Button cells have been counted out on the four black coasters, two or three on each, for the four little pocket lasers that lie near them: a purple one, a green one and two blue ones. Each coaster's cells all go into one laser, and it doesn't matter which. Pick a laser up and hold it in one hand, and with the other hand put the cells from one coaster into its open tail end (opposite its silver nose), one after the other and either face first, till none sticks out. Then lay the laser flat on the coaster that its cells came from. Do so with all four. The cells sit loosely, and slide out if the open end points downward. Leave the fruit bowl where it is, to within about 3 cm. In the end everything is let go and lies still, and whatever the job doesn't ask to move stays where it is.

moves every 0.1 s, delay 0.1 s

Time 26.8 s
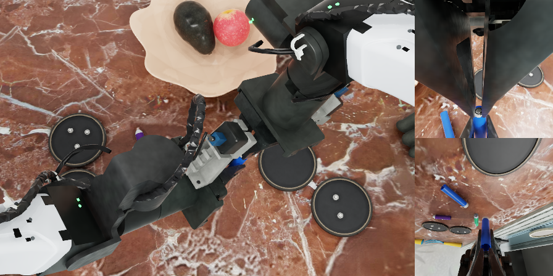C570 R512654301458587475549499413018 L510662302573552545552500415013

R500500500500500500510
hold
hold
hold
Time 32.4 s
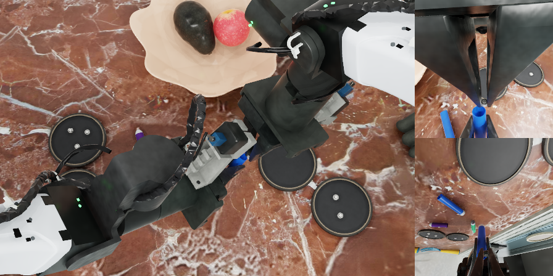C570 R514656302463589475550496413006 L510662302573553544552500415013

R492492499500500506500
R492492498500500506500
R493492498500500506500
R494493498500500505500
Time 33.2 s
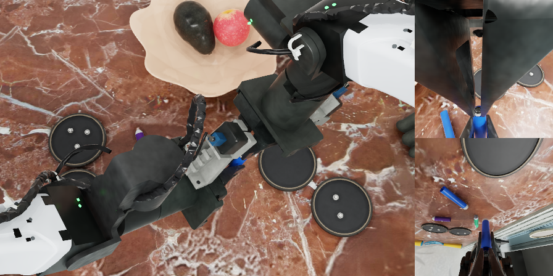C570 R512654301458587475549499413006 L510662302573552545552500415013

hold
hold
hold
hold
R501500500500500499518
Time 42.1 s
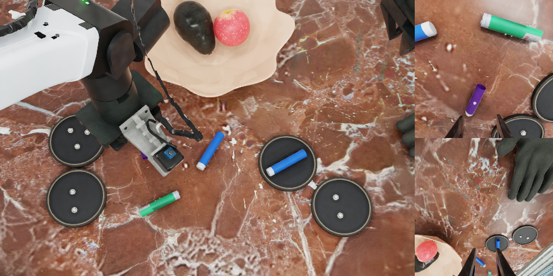C570 R563642334501600500540500408023 L472675316507599490427498432036

L503496497
L503496497
L503496497
L502496498
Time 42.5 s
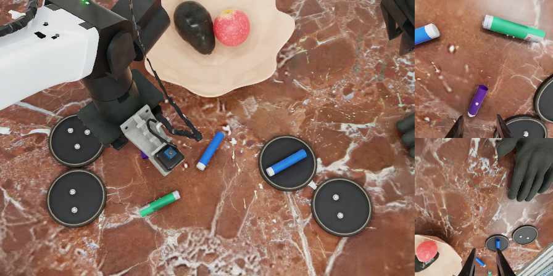C570 R563642334501600500540500408023 L472675316509599489426499432036

L501496498
L500497498
L500497499
L500497499
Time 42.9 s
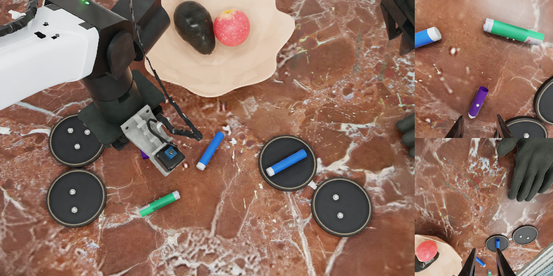C570 R563642334500600500540500408023 L473675315509599489426499432036

L500497499
L499498499
hold
hold
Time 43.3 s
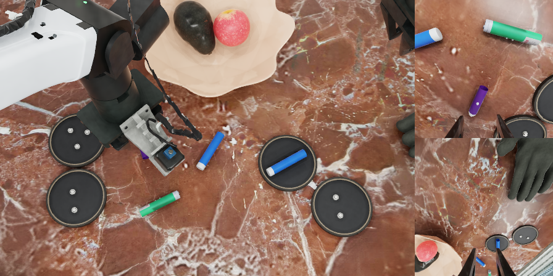C570 R563642334500600500540500408023 L473674315510599489426500432036

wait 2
L502509502
L504518505500499501500
L504523505
L503527505
L502526504
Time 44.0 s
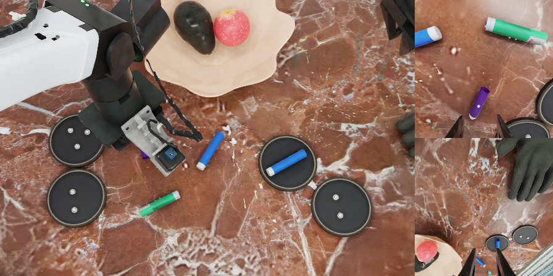C570 R563642334500600500540500408023 L473677315509599489427500432036

L502523505
L503517505
L502514504
L501511503
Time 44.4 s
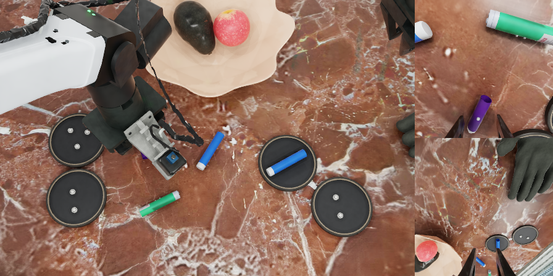C570 R563642334500600500540500408023 L473680316510599490427500432036

L501511503
L501511502
L501511502
L500509502500499501472
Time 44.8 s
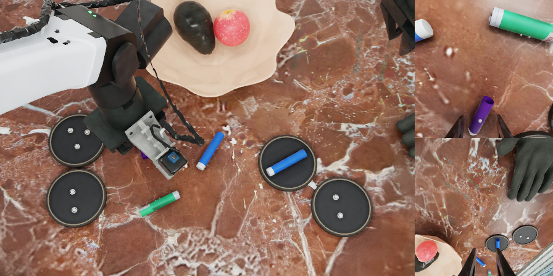C570 R563642334500600500540500408023 L473682316510599490427500432029

L500504501500499500472
L498504499499500501486
L498504498499500501495
L498503498
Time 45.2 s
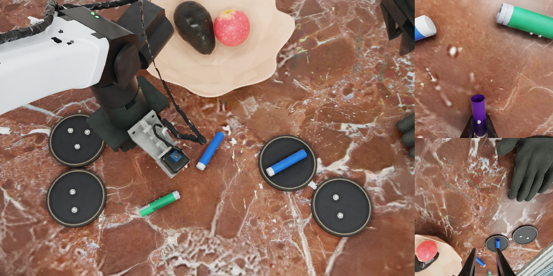C570 R563642334500600500540500408023 L474682317511599490427501431013

L497503498
R498505493 L496496493497500502504
R495510485 L495489488494500502500
R488521468500498500500 L510473490494498494500
R481528459502498501500 L525458493494495486500
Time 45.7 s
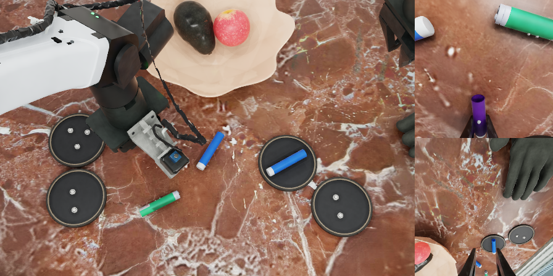C570 R561647325501600496542496410023 L473681314510598486428497431013

R477535450504497501500 L547451502497488474500
R474538451505498502500 L563448508499482466500
R473540454506499502500 L570449507500476462500
R473540456506500502500 L575450509500472459500
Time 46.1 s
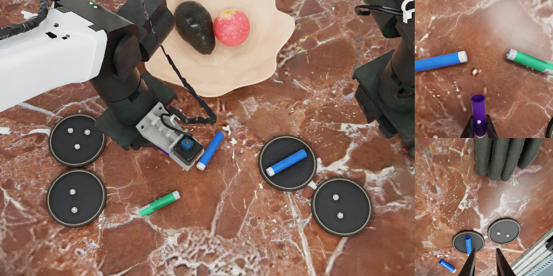C570 R555658305502600495548494413023 L485674314531594485440507421013

R477539467506502502500 L575447514504469456500
R480536477506503503500 L576441521508467453500
R486530495506504503500 L572431522512462450500
R489526504505504503500 L569420521514458447500
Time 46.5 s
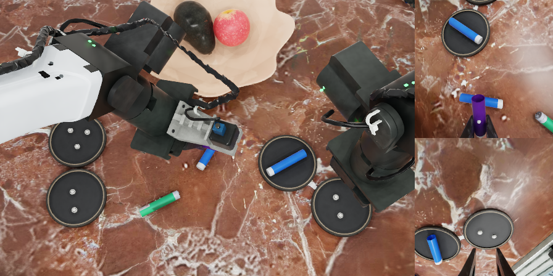C570 R550670291503600496551495414023 L501671312560580500473520406013

R492516510504504503500 L560419510510455445500
R493510509503503502500 L553419506507452444500
R495507507 L548441489498458451500
R498506504 L545458475490465456500
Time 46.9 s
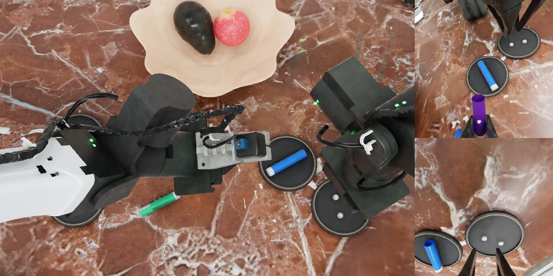C570 R548673294500600501548501412023 L514668303576559526517521404013

R499506502 L539467478489476465500
R499506501 L532476485490483473500
R500505501 L523467502496487478500
R500503501 L518461510501491481500
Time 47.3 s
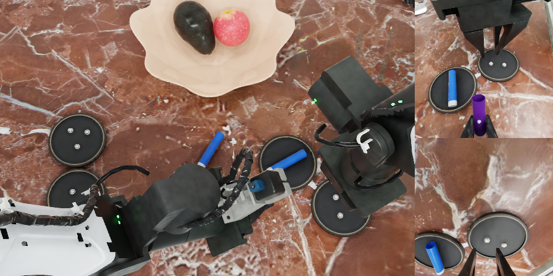C570 R548674294500600500548500412023 L522672291579553531536502407013

L515458513504494483500
L514461511505496485500
L513462510506497486500
L513463509507498487500
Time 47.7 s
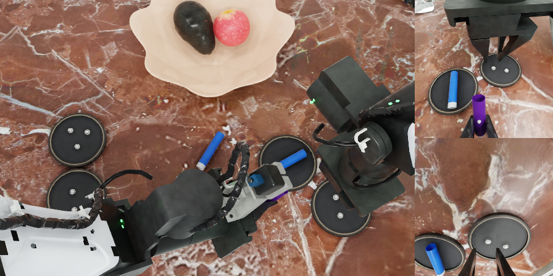C570 R548674294500600500547500412023 L522670292580550534539500408013

L513465508507499488500
L511469506506499489500
L510474505504500491500
L507482503503500494500
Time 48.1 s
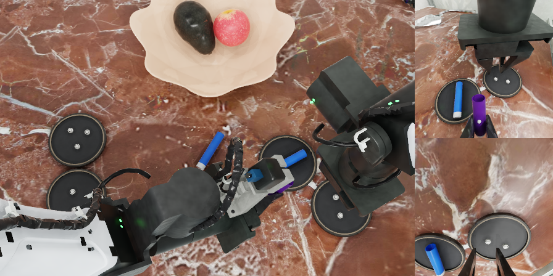C570 R548674294500600500547500412023 L525664294583541537541500409013

L505490501502501497500
L502497500
hold
hold
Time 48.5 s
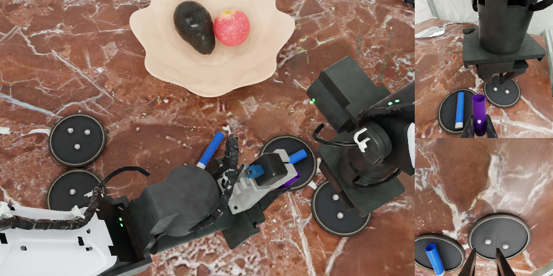C570 R548674294500600500547500412023 L526662294584539537541500409013

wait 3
L500502500
hold
L500502500
L499503500
L499503500
R498503498 L499503500
R497506496 L499503499
R497509497 L499502499
R496510500 L499502500
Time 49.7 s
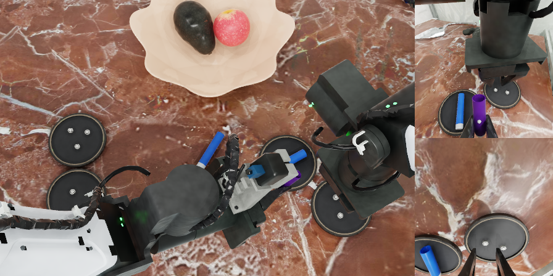C570 R548676292501600499548498412023 L526662294584539537540501408013

R496508503 L499502500
R496505504 L499502499
R496503504 L499502499
R496503503 L499502499
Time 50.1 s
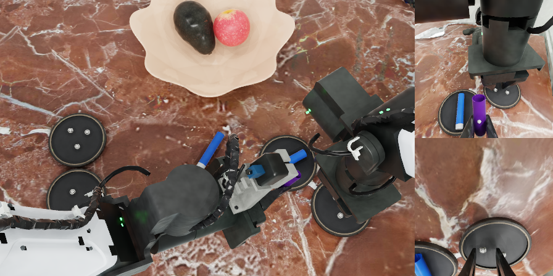C570 R548678293501600499547498412024 L526662294584539537540501408013

R497503502 L499502500
R498503501
R497502501
R497501502
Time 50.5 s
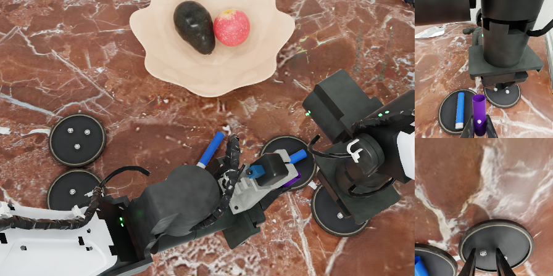C570 R548679292501600499547499412024 L526662294584539537540501408013

R497500502
R497499503
R497500502
R497500502
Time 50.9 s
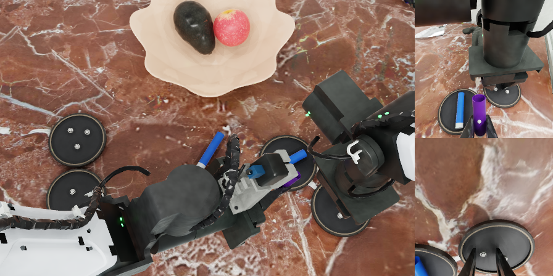C570 R547679293501600500547499412024 L526662294584539537540501408013

R498500501
hold
hold
hold
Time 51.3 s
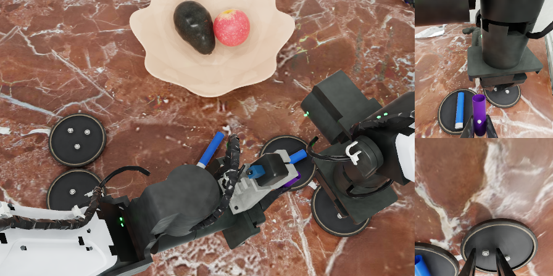C570 R547679293500600500547500412024 L526662294584539537540501408013

R500500500500499500484
R500501500500499500484
R500501500500499500492
hold
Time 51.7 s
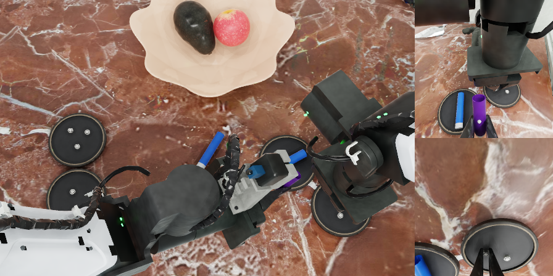C570 R547679293500600500547500412006 L526662294584539537540501408013

R500495500
R501488500
R501468500500500499508
R500448500
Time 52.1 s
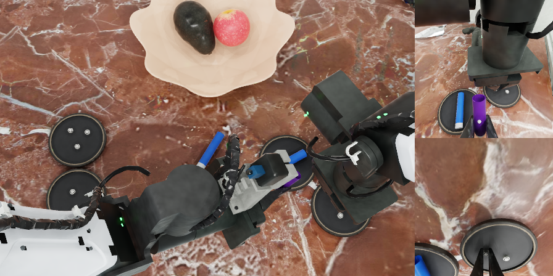C570 R547676292501600499548499412006 L526662294584539537540501408013

R495430504500501504500
R495425501497502507500
R489436497488504517500
R482447494481505526500
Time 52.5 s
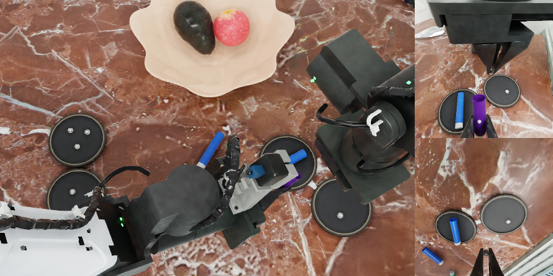C570 R543655297490599500544504410006 L526662294584539537540501408013

R477459493479505530500
R470466492479504532500
R466482489484502527500
R464494488488501522500
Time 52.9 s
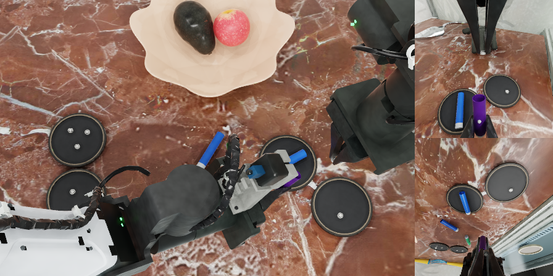C570 R538648297467593486538499407006 L526662294584539537540501408013

R470502489493500515500
R475508491496500510500
R484504496498501507500
R489499501500502505500
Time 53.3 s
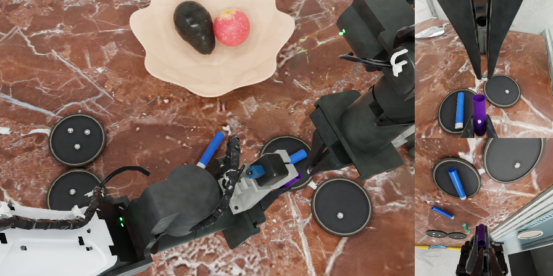C570 R531651294459589480539498408006 L526662294584539537540501408013

R493496503500502504500
R494496501499501504500
R495496500499501503500
R495496500499501503500
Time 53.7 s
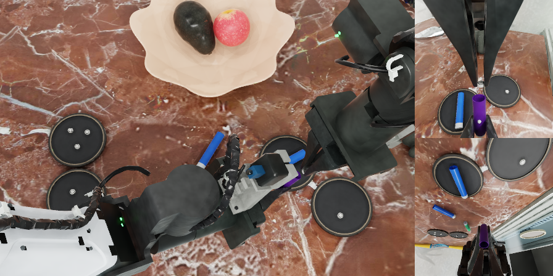C570 R531651294457588481538499407006 L526662294584539537540501408013

R496497500
R497497500
R498498500
R499498500
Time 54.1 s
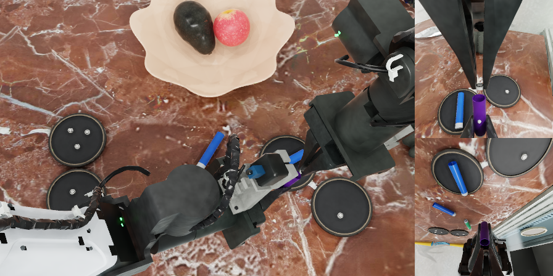C570 R530650294455587481537499407006 L526662294584539537540501408013

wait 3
R498501501
R495503500
R495505500
R497506500
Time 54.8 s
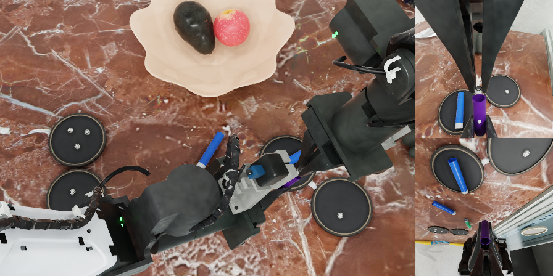C570 R528650294455587481538500407006 L526662294584539537540501408013

R499506500
R501506499
R501506498
R502506498
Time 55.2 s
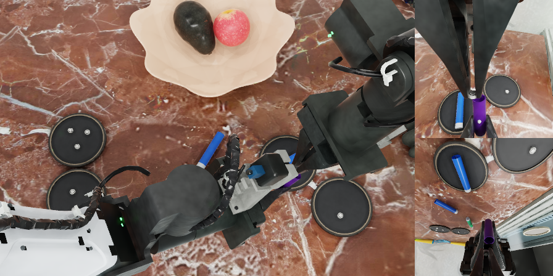C570 R528650295454587482537501407006 L526662294584539537540501408013

R502506497
R502505498
R501503499
hold
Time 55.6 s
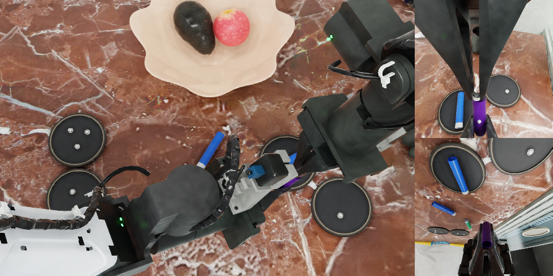C570 R528651294455587481537499407006 L526662294584539537540501408013

hold
hold
R501501499
R502502499
R501502499
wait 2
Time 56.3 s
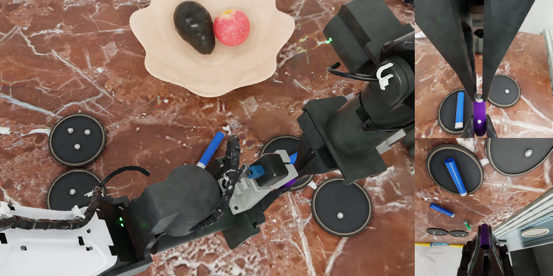C570 R528652294455587481537499407006 L526662294584539537540501408013

hold
hold
R501499500501500500518
R501499500501500500518
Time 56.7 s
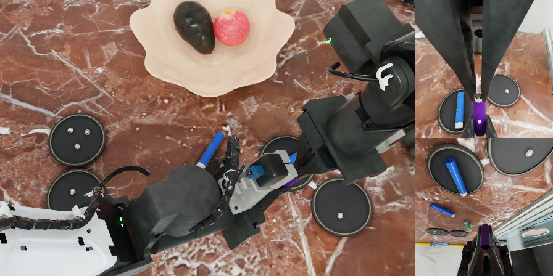C570 R528652294455587481537499407014 L526662294584539537540501408013

R501499500501500500510
hold
hold
hold
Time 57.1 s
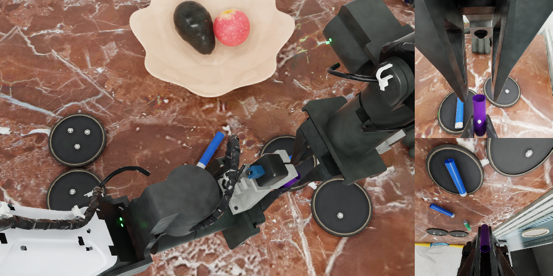C570 R528652294455587481537499407024 L526662294584539537540501408013

R506496503
R511493506
R520493506501499498500
R527493507503498496500
R529505500507495489500
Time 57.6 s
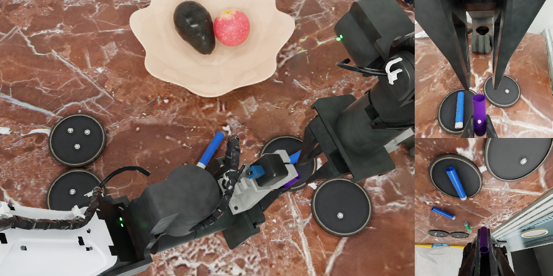C570 R533652295457588481536498407024 L526662294584539537540501408013

R528516493510493483500
R532535483514491474500
R535550478517491467500
R532553485517493469500
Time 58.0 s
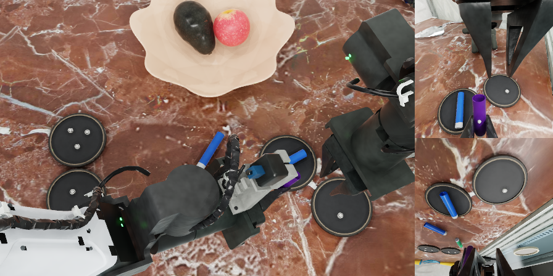C570 R543664285482598487547497412024 L526662294584539537540501408013

R527549496517497474500
R517536510514501484500
R509526514511502492500
R502515516508502496500
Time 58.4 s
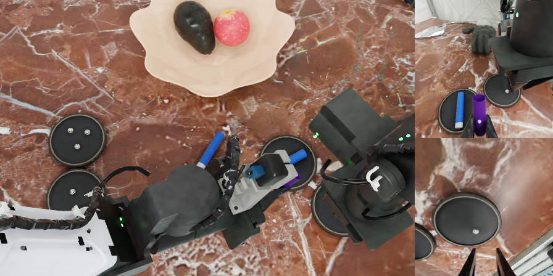C570 R548675283498600496549498413024 L526662294584539537540501408013

R500510512505501498500
R500507509503501498500
R502507505
R503508502500501497500
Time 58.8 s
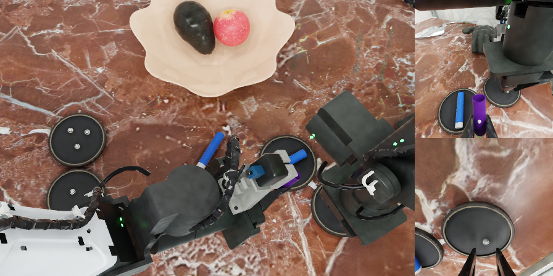C570 R547676286498600501548502413024 L526662294584539537540501408013

R504509501500501497500
R504508501500501497500
R505507500500501497500
R504505501500501497500
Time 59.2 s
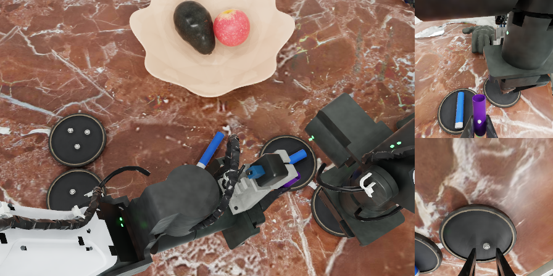C570 R547678286498600501548502412024 L526662294584539537540501408013

R504504501499500497500
R504503501499500497500
R504503501499500497500
R503502501
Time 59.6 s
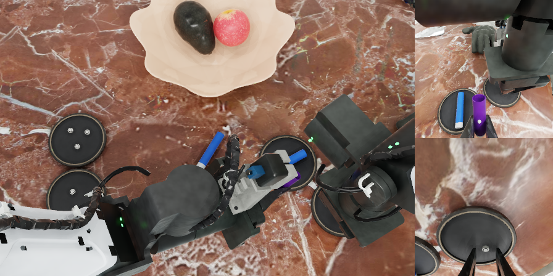C570 R548679286499600500548500412024 L526662294584539537540501408013

R502501501
hold
hold
hold
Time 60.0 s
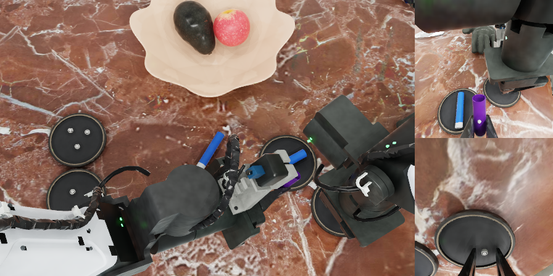C570 R548679286500600500548500412024 L526662294584539537540501408013

hold
R499501501
R499502501
R499502501501500500483
R499501501501500500483
R501501499500500500493
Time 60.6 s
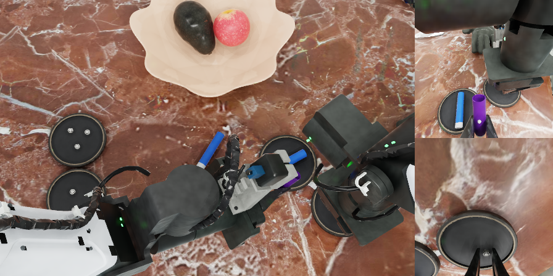C570 R548679286500600501548501412006 L526662294584539537540501408013

R501501498
R501495498
R501489498
R501470499499500500508
R500452500
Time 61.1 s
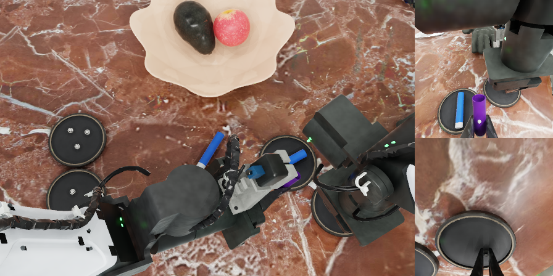C570 R549678286501600499548499412006 L526662294584539537540501408013

R498442509498502508500
R502443512493503513500
R505455518485504522500
R501463522480503530500
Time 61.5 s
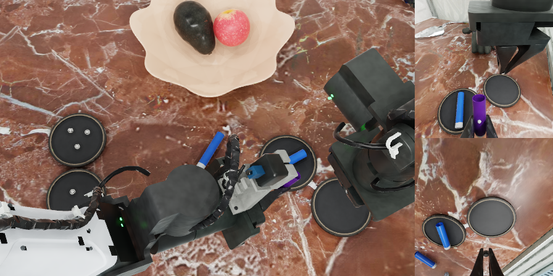C570 R549660294490600500541504409006 L526662294584539537540501408013

R491473518480500532500
R480477511483497532500
R463480496489495526500
R453482488493497521500
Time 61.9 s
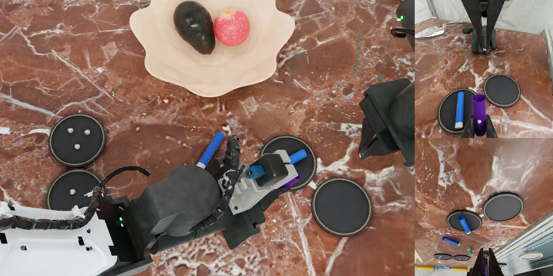C570 R547655301465592484537498407006 L526662294584539537540501408013

R445486479496498515500
R442489477497500510500
R453491481498503508500
R466492488499505506500
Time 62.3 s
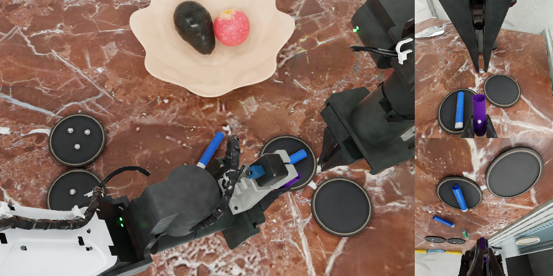C570 R532654294460589479543498410006 L526662294584539537540501408013

R481492495499506506500
R489493498499505505500
R492493498499503505500
R493493497499501505500
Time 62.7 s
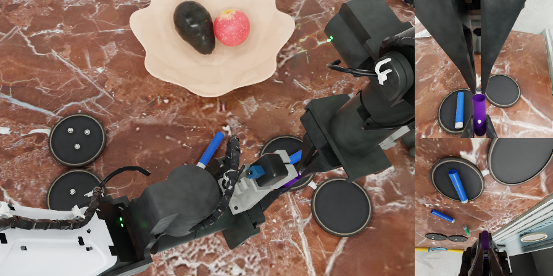C570 R530654295459589481538498408006 L526662294584539537540501408013

R493493496500501505500
R494493496500500505500
R495494496500500504500
R496496498500500503500
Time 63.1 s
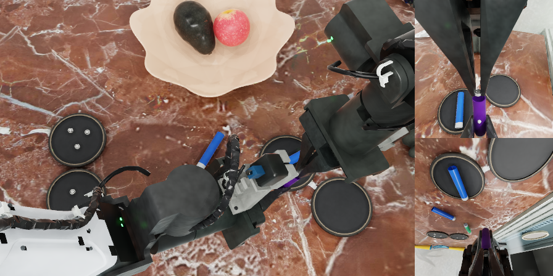C570 R529652294456588482538499407006 L526662294584539537540501408013

R498498499
hold
hold
hold
